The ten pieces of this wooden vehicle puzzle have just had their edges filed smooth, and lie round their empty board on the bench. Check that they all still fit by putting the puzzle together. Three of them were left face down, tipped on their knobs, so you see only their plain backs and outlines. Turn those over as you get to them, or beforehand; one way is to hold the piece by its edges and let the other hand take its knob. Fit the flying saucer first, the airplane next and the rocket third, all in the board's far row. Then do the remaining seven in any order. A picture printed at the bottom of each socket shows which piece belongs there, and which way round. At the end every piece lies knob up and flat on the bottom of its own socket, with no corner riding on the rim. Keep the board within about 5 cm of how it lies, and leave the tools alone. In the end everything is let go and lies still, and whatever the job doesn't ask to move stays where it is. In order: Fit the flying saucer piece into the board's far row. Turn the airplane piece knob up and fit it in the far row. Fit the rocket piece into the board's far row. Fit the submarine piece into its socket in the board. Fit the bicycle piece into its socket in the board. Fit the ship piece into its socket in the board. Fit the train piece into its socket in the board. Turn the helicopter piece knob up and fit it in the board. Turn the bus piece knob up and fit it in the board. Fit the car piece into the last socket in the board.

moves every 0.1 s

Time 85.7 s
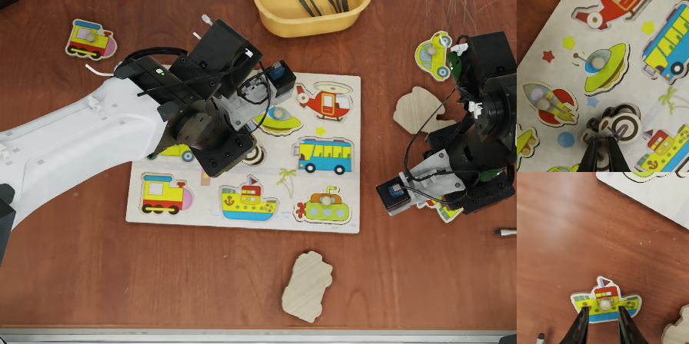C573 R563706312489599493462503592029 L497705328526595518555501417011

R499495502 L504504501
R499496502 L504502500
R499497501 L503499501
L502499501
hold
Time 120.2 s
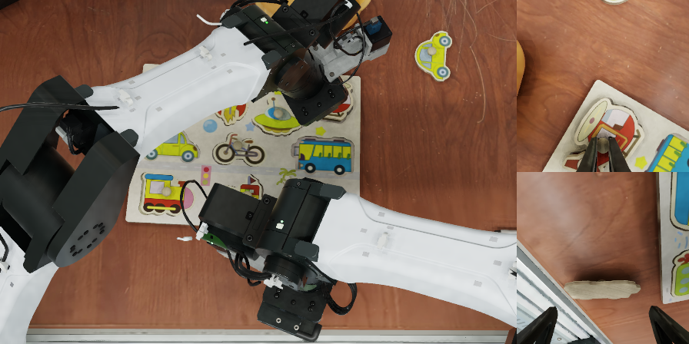C573 R520702283511599496537499593092 L528706346537591519546500411011

hold
L500498500
hold
L500498500
hold
R499506500500500502500
R500513501501500503500 L500498498
R500520500501499504500 L499498498
R501522499501499505500 L499498497
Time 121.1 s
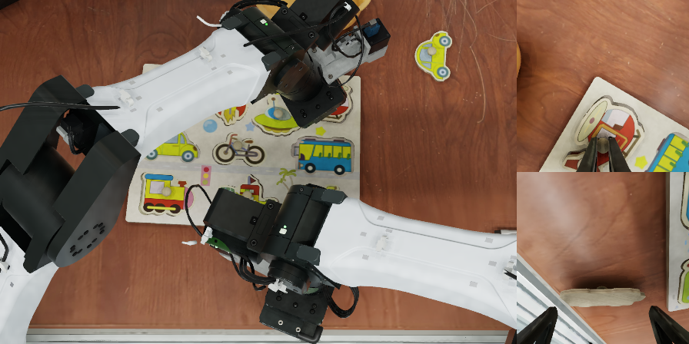C573 R521706282510599497537499593092 L527707345537591519546499411011

R497515501501499505500 L500496499
R496507502501499505500 L501495499
R494502503501499504500 L501495499
R498501501 L500495499
L500495499
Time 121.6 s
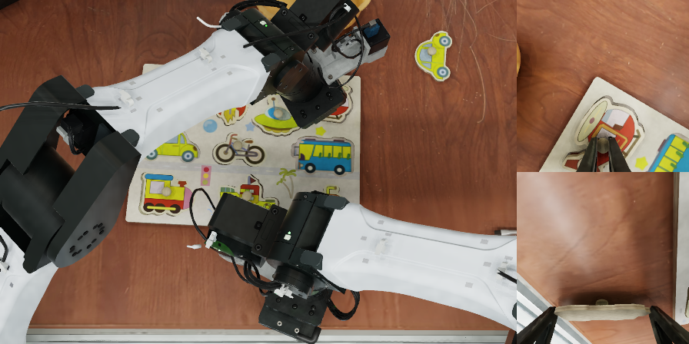C573 R520709283507600498537499593092 L527707345537591519546500411011

L500495499
L500495499
L500495499
L501495499
R499498500 L500495500
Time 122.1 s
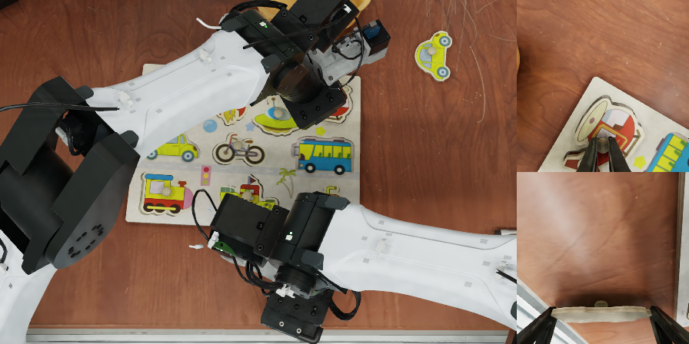C573 R521709283507600498537499593092 L527707345537591519546500411011

R499498500 L500496500
L500497500
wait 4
L501501501
L501502502
L501503501
L501504502
L501505501
L501507501
L501508501
L501510502
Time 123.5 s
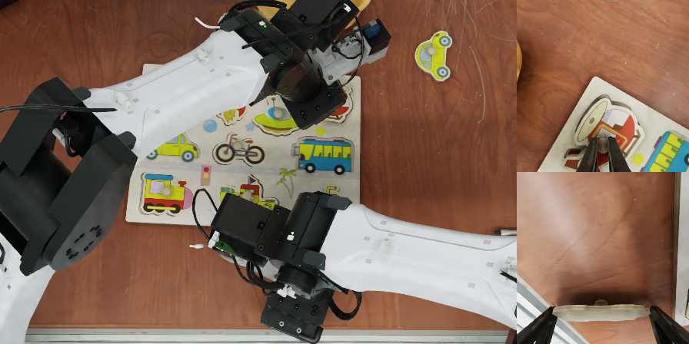C573 R520709283506600498537499593092 L527706345537591519546500411011

L501509502
L501509502
L501509501
L500509501
L500509501
L500509501
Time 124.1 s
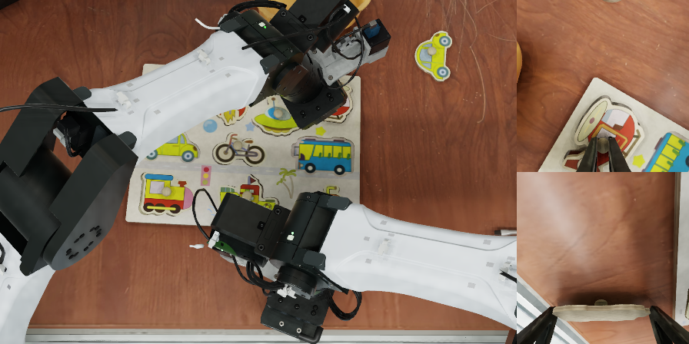C573 R520709283506600498537499593092 L527706345538591520546500411011

L500508501
L500508500
L500508500
L499507500
L499507500
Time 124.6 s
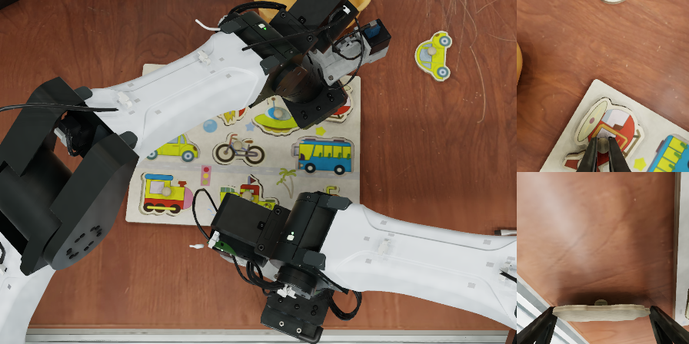C573 R520709283506600498537499593092 L528707345538590520546500411011

L499506499
L499504499
hold
hold
R499500500499500500460 L500501500500501500519
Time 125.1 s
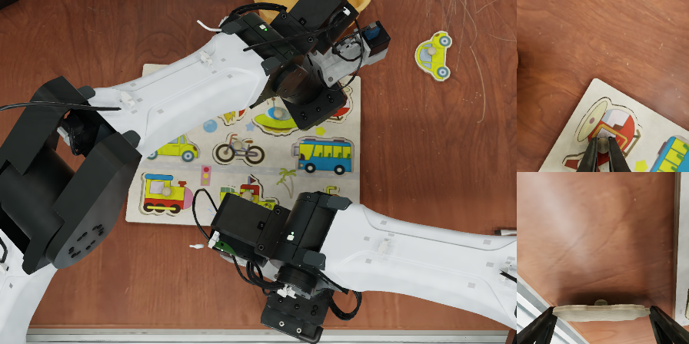C573 R520709283506600498537499593086 L528708345538591520546500411012

R499500500499500501460 L499501500500501500520
R499500499499500501460 L500501500500501500516
R499500500499500501460
R499500500500500501460 L502488501502501498500
L503476503504501497500
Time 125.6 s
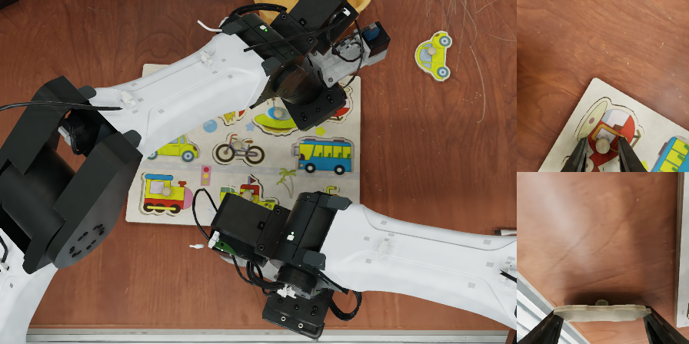C573 R520709282506600498537500593079 L528708345538591519546500411029

L504465503505501495500
L504454504507500493500
L501450501508504491500
L497450497508507490500
L482450482513522483500
L469449470518535477500
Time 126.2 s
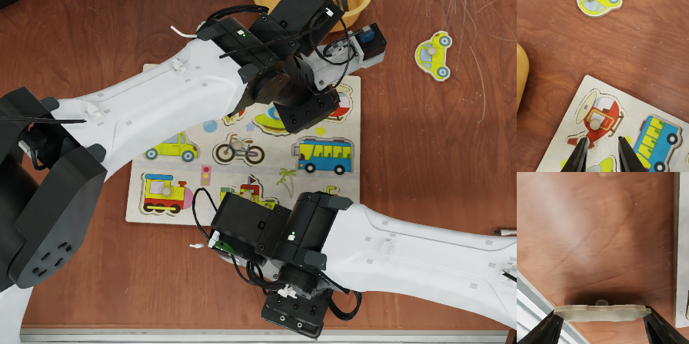C573 R520709283505600498537500593079 L526701342544587521540501408029

R497487502502500505490 L457446462529545470500
R493474504505500510490 L461437465540551463500
R490462505507500515490 L468439463552554460500
R491459504507500516490 L471443461559554460500
R494469504504500512490 L471451459565551461500
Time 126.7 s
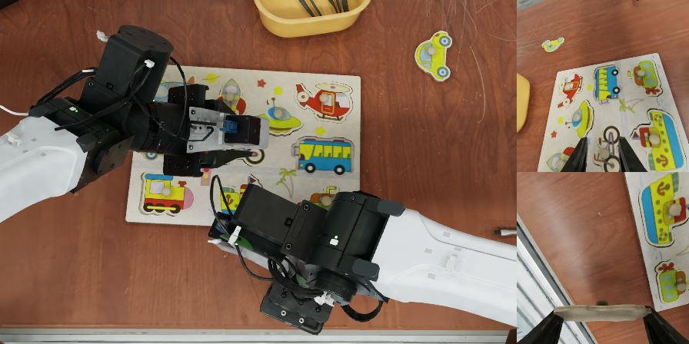C573 R516696284487599506537499593079 L501692322581557511490533406029

R497479504500499509490 L469454458570548462500
R494473513496496521490 L483459464563539467500
R488459522495493536490 L497463471555531472500
R480451530500487552490 L511467482540522480500
R471451531506480561490 L515475490526513487500
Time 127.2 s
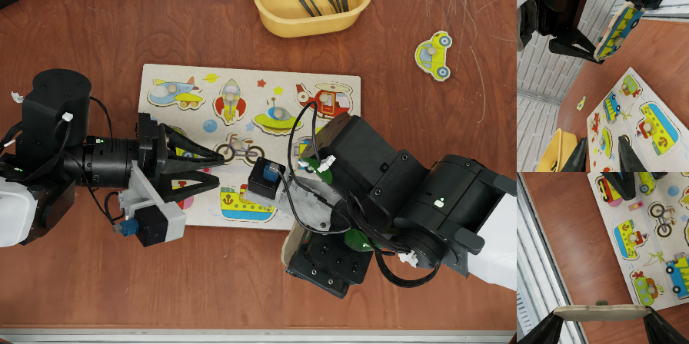C573 R517684294452588505536515592079 L494685312597524501480583448029

R465468530516472562490 L512482495515508492500
R461477531526468563490 L508488496508505495500
R460487532539466560490 L503491497504503497500
R462491535549466558490 L502493496503503498500
R467489532550471550490 L501494496502503498500
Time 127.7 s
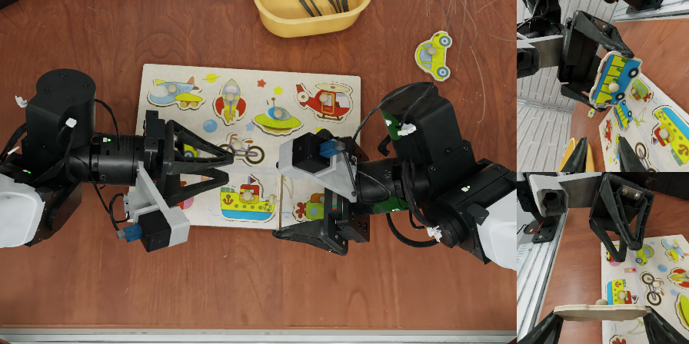C573 R509686305410545500504509600079 L497683312598520500482588456029

R475489528549475544490 L501494496501503498500
R483487519541481534490 L501494496
R490485510533486526490 L501495498
R494481503524490518490 L501496499
R495478499517493512490 L501496500
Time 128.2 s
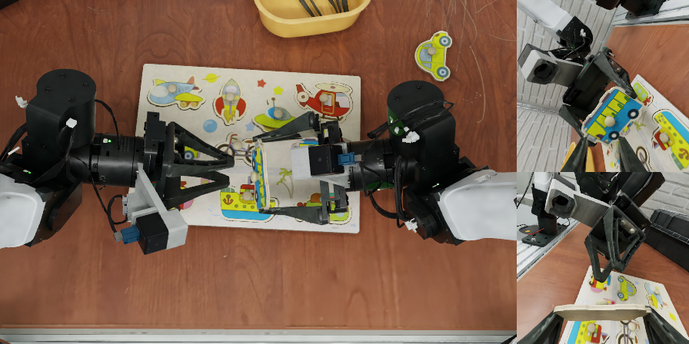C573 R505686312402517495491477597079 L497682311598519497482588456029

R497485499511496507490 L500497501
R498494499506497504490 L500497501
R499497499503498502490 L500497501
L500498501
R499503500
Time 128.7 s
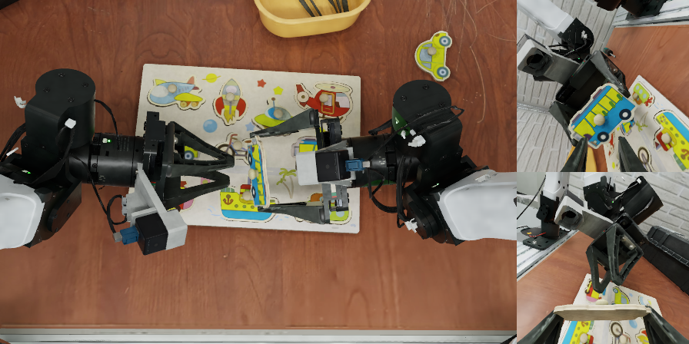C573 R504683311401512493489469594079 L497681311598519497482589457029

R499504501
R499503501
hold
hold
hold
L507500499499499500500
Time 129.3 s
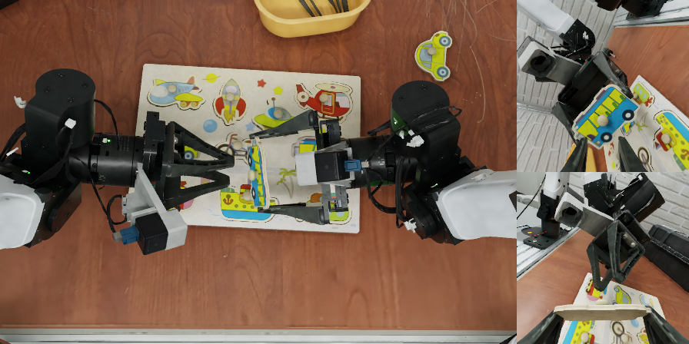C573 R504684311401512493489469595079 L497681311598519497482588457029

L514500496497499499500
L516501497497498499500
L513505501498497500500
L509509504498496501500
L508510504498497502500
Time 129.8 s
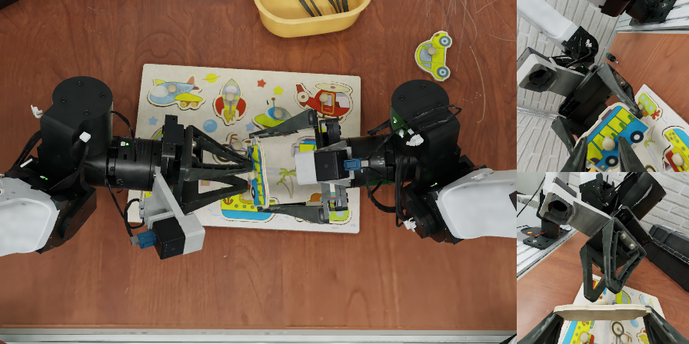C573 R504684311401512493489470595079 L502680309599517496483588456029

L506508504498497502500
L503507504499497501500
L502506505500497501500
L501506505
L501507504
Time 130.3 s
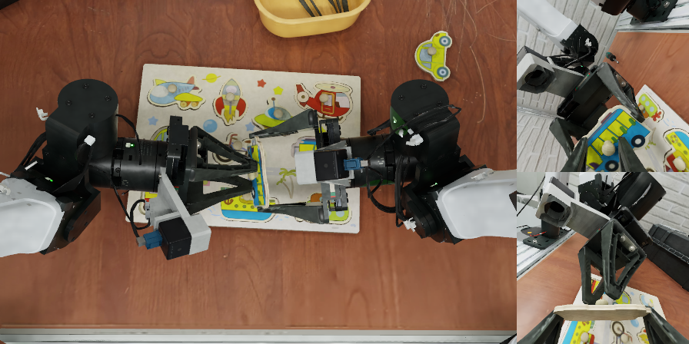C573 R504684311401513493489470595079 L503680309599517497483588456029

L501507503
L500506503
L500503502
hold
hold
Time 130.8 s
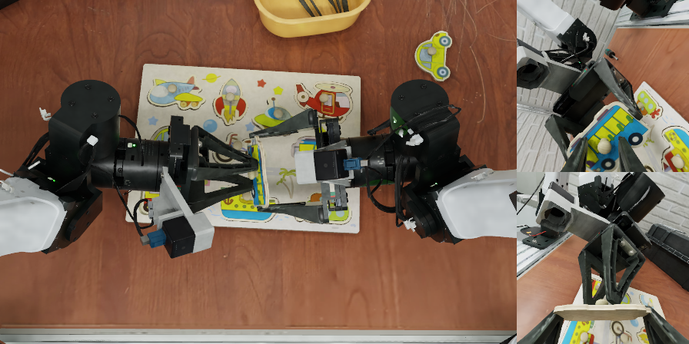C573 R504684311401513493489470595079 L504682310598518498483588455029

hold
hold
L499501500499500500470
L499501500499500499470
L499500500499500499489
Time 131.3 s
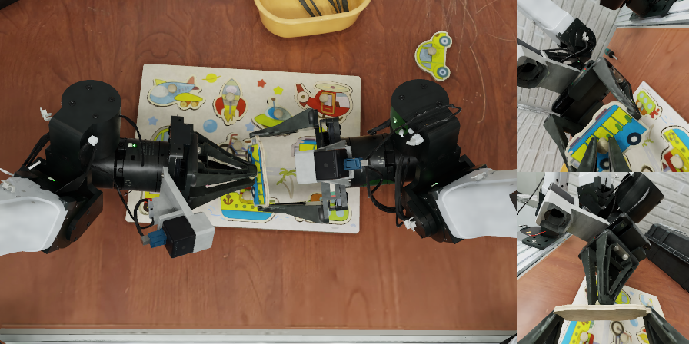C573 R504684312401513493490470595079 L504682310598518498483587454011

L500500500499500499490
L499499500499500499490
L499499500500500500490
R500499500501500501515
R500499500501500501515
